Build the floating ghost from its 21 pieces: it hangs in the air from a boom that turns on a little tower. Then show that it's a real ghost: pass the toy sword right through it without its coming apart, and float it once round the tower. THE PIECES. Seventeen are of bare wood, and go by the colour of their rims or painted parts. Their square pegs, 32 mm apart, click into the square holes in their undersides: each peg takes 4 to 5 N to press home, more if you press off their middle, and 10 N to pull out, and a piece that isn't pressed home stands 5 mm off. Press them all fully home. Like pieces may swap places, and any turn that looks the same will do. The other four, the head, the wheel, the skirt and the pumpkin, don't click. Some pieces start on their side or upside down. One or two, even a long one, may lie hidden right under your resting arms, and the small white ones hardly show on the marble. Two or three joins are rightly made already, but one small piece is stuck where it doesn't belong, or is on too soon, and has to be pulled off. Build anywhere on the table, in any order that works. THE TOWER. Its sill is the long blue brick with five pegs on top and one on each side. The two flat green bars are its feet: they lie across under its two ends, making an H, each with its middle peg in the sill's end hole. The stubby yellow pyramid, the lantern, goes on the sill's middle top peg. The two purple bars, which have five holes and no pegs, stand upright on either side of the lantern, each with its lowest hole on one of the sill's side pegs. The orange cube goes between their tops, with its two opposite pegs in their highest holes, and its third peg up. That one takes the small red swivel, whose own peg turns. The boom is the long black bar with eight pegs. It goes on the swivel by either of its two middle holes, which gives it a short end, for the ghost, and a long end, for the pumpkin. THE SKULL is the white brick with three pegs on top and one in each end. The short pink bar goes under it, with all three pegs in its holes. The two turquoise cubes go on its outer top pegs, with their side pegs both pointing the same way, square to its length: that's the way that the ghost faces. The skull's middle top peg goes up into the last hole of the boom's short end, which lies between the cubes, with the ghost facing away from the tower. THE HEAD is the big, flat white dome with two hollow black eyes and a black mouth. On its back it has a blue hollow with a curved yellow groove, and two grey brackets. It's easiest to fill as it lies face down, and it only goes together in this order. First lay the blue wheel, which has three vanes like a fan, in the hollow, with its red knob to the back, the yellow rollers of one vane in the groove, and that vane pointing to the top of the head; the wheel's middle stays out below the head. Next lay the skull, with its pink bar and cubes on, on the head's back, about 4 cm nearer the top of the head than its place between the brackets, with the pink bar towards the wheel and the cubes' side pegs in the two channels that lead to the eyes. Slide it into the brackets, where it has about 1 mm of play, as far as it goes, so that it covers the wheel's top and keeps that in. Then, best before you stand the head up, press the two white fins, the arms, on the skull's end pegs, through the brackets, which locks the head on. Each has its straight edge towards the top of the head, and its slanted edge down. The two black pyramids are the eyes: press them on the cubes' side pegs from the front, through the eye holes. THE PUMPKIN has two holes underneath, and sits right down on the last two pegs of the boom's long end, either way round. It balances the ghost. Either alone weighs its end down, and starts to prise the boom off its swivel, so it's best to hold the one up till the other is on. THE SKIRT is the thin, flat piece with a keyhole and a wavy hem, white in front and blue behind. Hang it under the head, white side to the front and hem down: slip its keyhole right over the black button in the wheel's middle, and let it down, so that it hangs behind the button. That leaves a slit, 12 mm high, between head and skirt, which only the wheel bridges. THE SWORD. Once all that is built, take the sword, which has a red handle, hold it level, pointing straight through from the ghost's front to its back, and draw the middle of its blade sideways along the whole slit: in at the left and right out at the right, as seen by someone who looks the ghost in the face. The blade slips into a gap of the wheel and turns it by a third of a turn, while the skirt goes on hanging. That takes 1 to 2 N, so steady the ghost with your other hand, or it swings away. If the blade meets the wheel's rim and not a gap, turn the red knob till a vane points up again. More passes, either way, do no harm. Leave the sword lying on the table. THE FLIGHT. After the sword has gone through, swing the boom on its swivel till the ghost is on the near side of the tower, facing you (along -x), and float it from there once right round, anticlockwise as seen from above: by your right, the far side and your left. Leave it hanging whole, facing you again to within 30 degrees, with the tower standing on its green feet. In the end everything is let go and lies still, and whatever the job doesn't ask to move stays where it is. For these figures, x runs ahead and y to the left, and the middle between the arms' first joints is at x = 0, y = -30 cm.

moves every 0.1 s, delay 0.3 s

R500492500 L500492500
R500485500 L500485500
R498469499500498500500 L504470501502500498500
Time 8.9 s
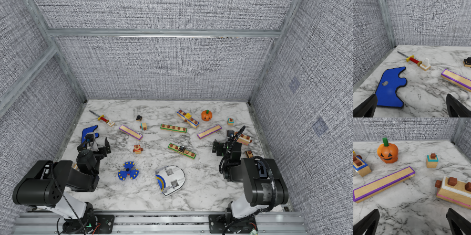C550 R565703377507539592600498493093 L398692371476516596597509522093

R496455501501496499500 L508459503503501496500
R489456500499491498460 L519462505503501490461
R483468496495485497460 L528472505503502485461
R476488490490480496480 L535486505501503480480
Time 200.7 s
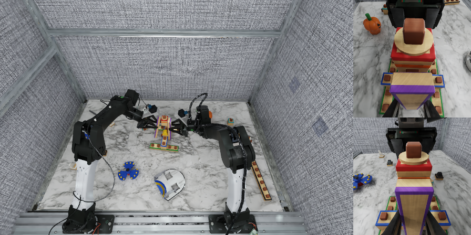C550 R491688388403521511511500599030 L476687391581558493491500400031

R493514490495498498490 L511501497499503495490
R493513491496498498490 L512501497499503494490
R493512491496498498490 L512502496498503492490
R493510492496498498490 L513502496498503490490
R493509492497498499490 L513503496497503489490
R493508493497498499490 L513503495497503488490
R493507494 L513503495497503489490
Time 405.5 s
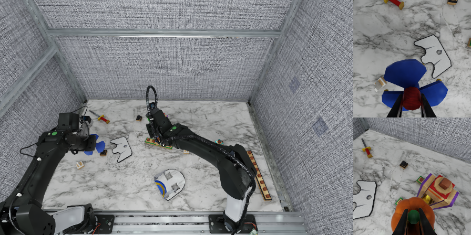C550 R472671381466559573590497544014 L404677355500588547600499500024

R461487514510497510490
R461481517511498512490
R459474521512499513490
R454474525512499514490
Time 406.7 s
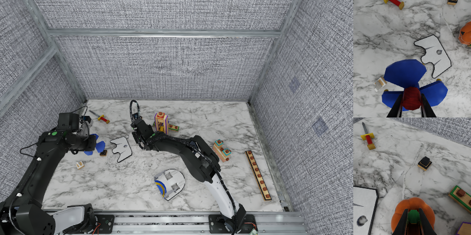C550 R449701392461558571586496550013 L404677355500588547600499500024

R480484512507500509490
R483487509506500508490
R487490506505500507490
R488492505505500506490
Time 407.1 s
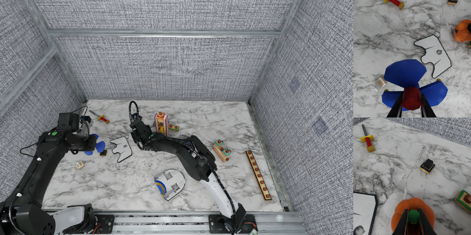C550 R446702394460556573587497550014 L404677355500588547600499500024

R489495504504500505490
R490497503503500505490
R491500503503500504490
R491500502503500504490
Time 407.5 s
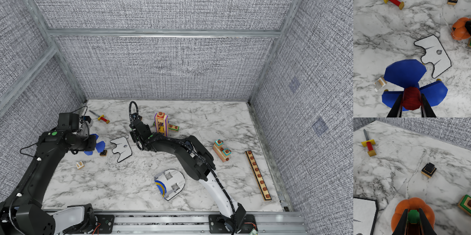C550 R445702396459553574587498550014 L404677355500588547600499500024

R492499501502500503490
R493499500501500503490
R494499500
R494499500
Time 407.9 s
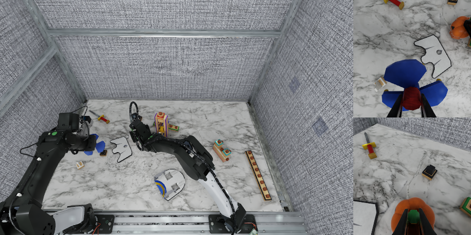C550 R444702396458551575587499550014 L404677355500588547600499500024

R494499500
R494499500
R494499500
R494499499
R495499499
R496499499
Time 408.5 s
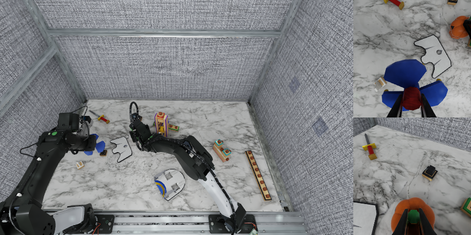C550 R444702397458550576587499549014 L404677355500588547600499500024

R496499499
R496499498
R497499498
R497499498
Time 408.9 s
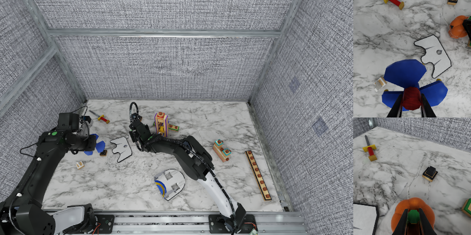C550 R443702397458549576587500549014 L404677355500588547600499500024

R497499498
R497499498
R497499498
R497499498
R497499498
R497499498
R498499498
R499499498
hold
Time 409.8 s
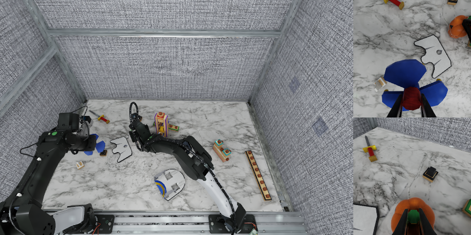C550 R443702397458549576587500549014 L404677355500588547600499500024

R499499498
R499499499500499499515
R499499498500499499515
R499499499500499499513
hold
R503498502
R504498502
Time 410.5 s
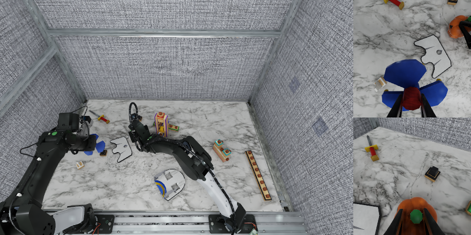C550 R442703396456549576587500550027 L404677355500588547600499500024

R504498502
R504498502
R504498502
R504498502
R506495498
R509492493
R516483483
R523473472500500496500
R526458467500496491517
R525445467500493487517
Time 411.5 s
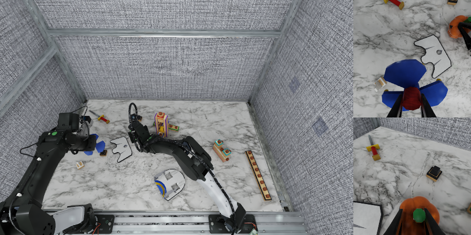C550 R442703395456549575586500550027 L404677355500588547600499500024

R526441469501490484508
R528447468500487480500
R530463466498485476500
R530475464496483474500
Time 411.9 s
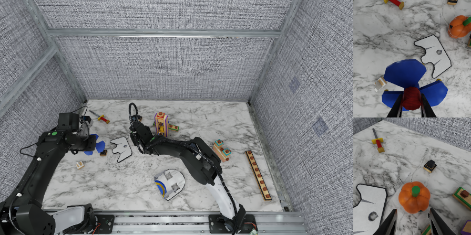C550 R448694386457554572584495554044 L404677355500588547600499500024

R529478463496482474500
R528474463496481476500
R528472463497480477500
R529473462497479478500
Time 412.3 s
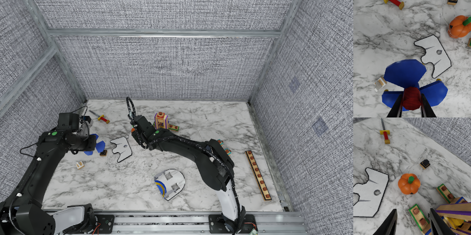C550 R455683378460564566574480565044 L404677355500588547600499500024

R530479462496479478500
R531484461495478478500
R531488461495478479500
R532490460495478479500
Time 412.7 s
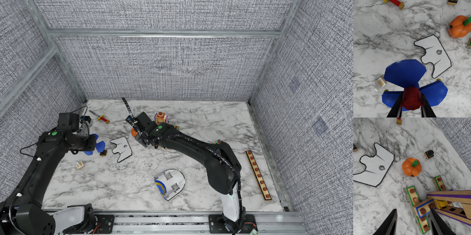C550 R462678369464575556555469577044 L404677355500588547600499500024

R533493459494477480500
R532494459494477481500
R532498460493476482500
R533502460493476482500
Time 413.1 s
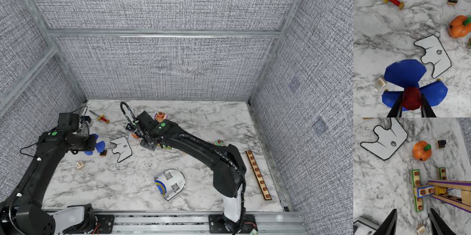C550 R469676360470584545532464588044 L404677355500588547600499500024

R534509459492476482500
R536516457490476482500
R537523455489475481500
R537526456488475482500
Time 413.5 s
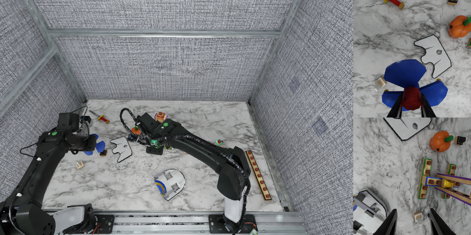C550 R475676351476591535507466594044 L404677355500588547600499500024

R535528457488475483500
R535529458488476485500
R529521466490481489500
R527521468491483490500
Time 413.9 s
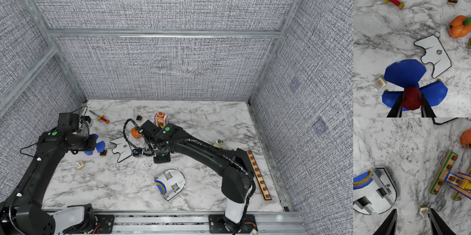C550 R483684342485596522481476595044 L404677355500588547600499500024

R523519472492485492500
R523520472492485492500
R519514478493488494500
R516512481494490495500
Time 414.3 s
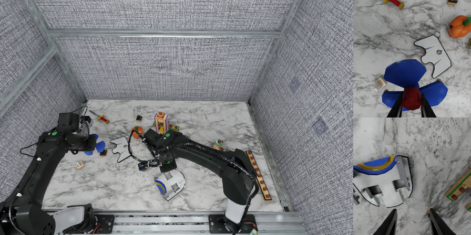C550 R489692334492599512463486592044 L404677355500588547600499500024

R515511483495492496500
R516512483495493496500
R516510483495494496500
R514508485495494496500
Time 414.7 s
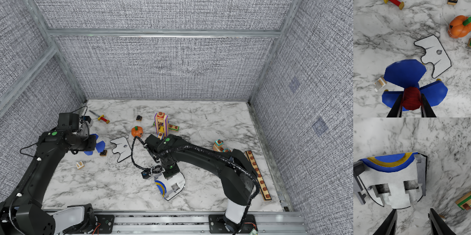C550 R491697330496600507454492588044 L404677355500588547600499500024

R514506485495495496500
R514507485495495496500
R516509484495495496500
R515509484495496496500
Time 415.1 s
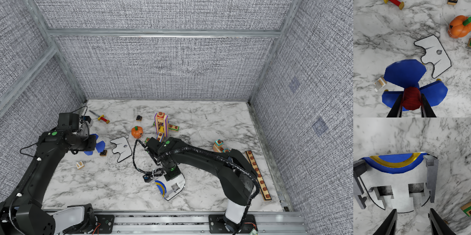C550 R493701329497600505450494587044 L404677355500588547600499500024

R514506485495496496500
R513502487496497496500
R513501488496497496500
R513501488496498496500
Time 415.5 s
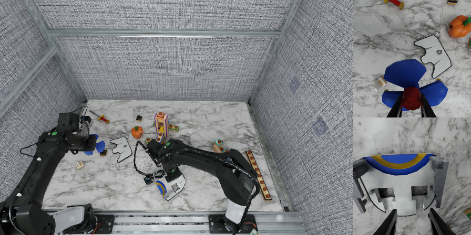C550 R493703328497600504448495586044 L404677355500588547600499500024

R514501488496498496500
R514501488496498496500
R514501488496498496500
R514501488496498496500
R514501488496498496500
R512500489496498497500
R509499491497499497500
R506499494498499498500
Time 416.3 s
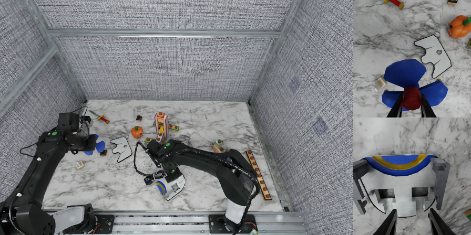C550 R493703327497600504448495585044 L404677355500588547600499500024

R505500496
R504500496
R505500496
R505500496
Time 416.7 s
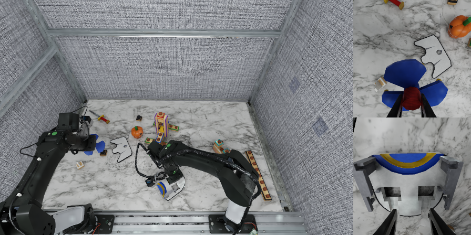C550 R495703325499600502447498584044 L404677355500588547600499500024

R505500497
R504499497
R504499497
R504499497
R504499497
R504499497
R503499497
R502500498
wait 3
R501506500
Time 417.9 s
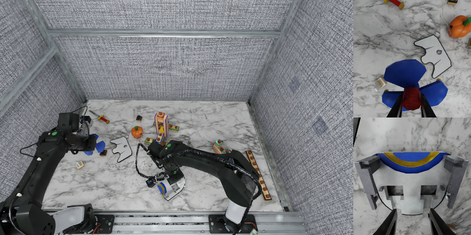C550 R496703325500600501446499584044 L404677355500588547600499500024

R502512500
R501518501
R498520503
R496519505
R494515506
R495515506500501501500
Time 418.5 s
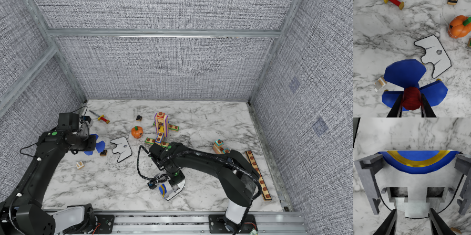C550 R498706324502600500446501584044 L404677355500588547600499500024

R495515506
R497518504
R498519503
R498516503
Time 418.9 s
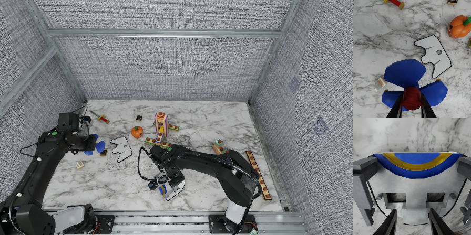C550 R497709324500600501446499584044 L404677355500588547600499500024

R497515504
R497515504
R498514504
R499512503
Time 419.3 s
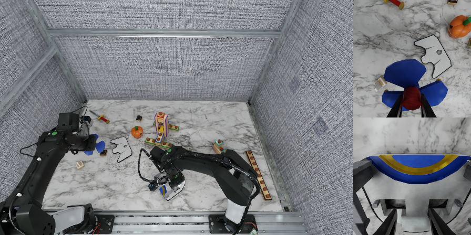C550 R497712324500600501446499584044 L404677355500588547600499500024

R499509503
R499509503
R499509503
R499509503
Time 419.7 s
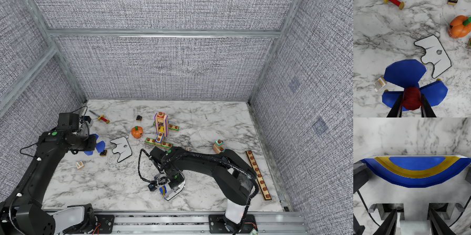C550 R497713324499600501446499584044 L404677355500588547600499500024

R499509502
R499509502
R499509503
R500509503
R500509503
R499509502
R499509502
R500509502
R500509503
R500509503
R499508503
R499508503
R499508503
R499508503
R499508503
R499507502
R499504502
R499501502
hold
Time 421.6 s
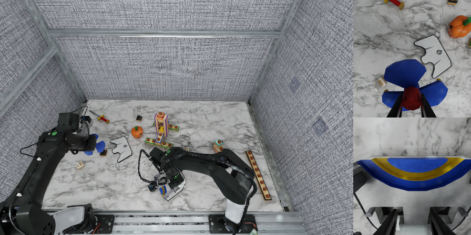C550 R497715324500600500446500584044 L404677355500588547600499500024

hold
R500501501500500500460
R500500501500500500460
R500500501500500500471
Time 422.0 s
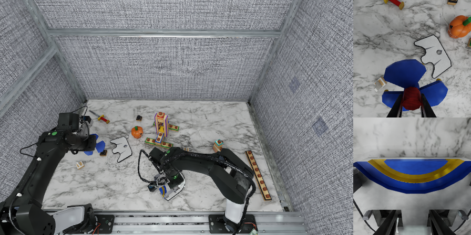C550 R496715324500600500446500584044 L404677355500588547600499500024

R500500501500500500471
R501500501500500500471
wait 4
R500495500
R500489500
R498481499500503500490
R497474500500507500490
R493475501501514501490
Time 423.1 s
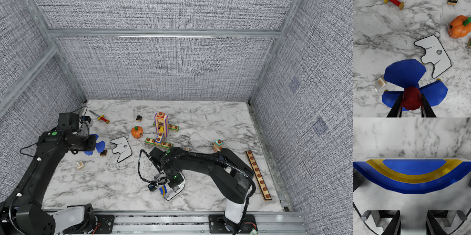C550 R496715324500600500446500584030 L404677355500588547600499500024

R492479501501521502490
R493485501500526501490
R492488502500528501490
R490490503501529501490
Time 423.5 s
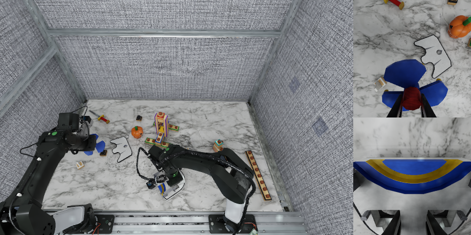C550 R496711325501600500452501587030 L404677355500588547600499500024

R490493502500530501490
R490496502500531500490
R490495501500531500490
R488494502501530501490
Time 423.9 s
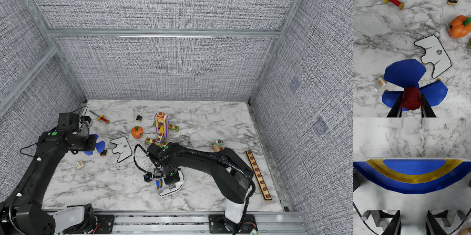C550 R494709326500600500475500597030 L404677355500588547600499500024

R488494502501530501490
R488494503501530501490
R488495503501531501490
R488495503501531501490
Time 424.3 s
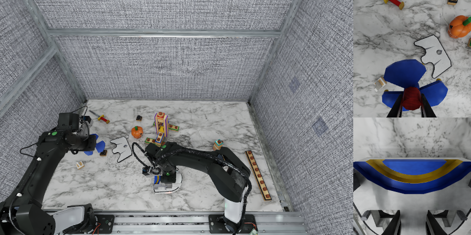C550 R492709326501600500503500600030 L404677355500588547600499500024

R488494503501531501490
R488494503501531501490
R488494504501531501490
R488494503501531501490
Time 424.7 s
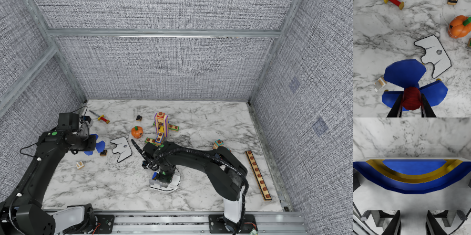C550 R490710327501600500531500595030 L404677355500588547600499500024

R488495503501530501490
R488494503501530501490
R488494503501530501490
R487494504501531501490
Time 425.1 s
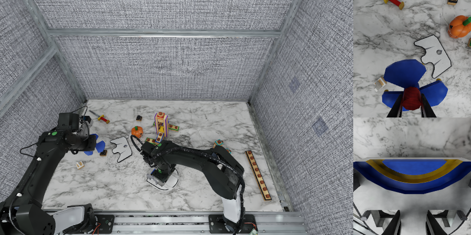C550 R488710328501600500557500582030 L404677355500588547600499500024

R487494503501531501490
R487495503501531501490
R488495503502530501490
R488495503502530501490
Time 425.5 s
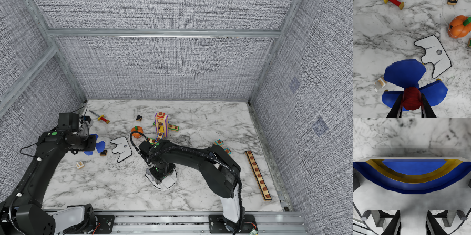C550 R485710329501600499578500563030 L404677355500588547600499500024

R488494504502530501490
R488497504502528501490
R489500504502525501490
R492504502502518501490
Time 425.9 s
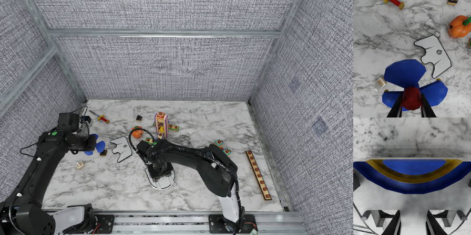C550 R483710330501600499592500539030 L404677355500588547600499500024

R492505503502512501490
R492506503502507502490
R493507503502504502490
R494506502502503501490
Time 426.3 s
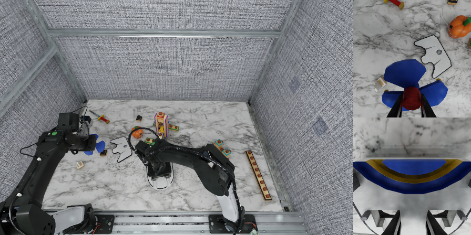C550 R482711330501600499598499518030 L404677355500588547600499500024

R496508501502502500490
R497509501
R497507501
R497504501
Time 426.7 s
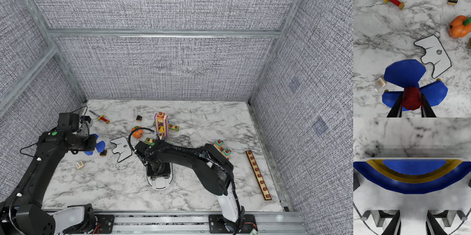C550 R481713330500600499599500514030 L404677355500588547600499500024

R497502501
R497501501
R498501501
R498501501
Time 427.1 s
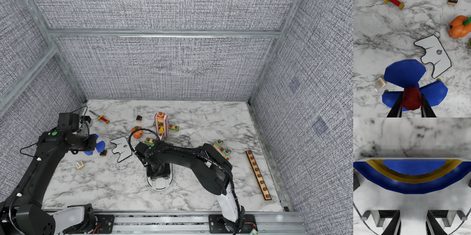C550 R481715331500600499599500514030 L404677355500588547600499500024

R498501500
R498501500
R498501500
R498501500
R498501500
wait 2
R501501502
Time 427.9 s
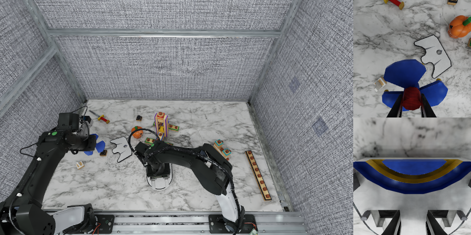C550 R480715330500600499599500514030 L404677355500588547600499500024

R501501502
R501501502
hold
hold
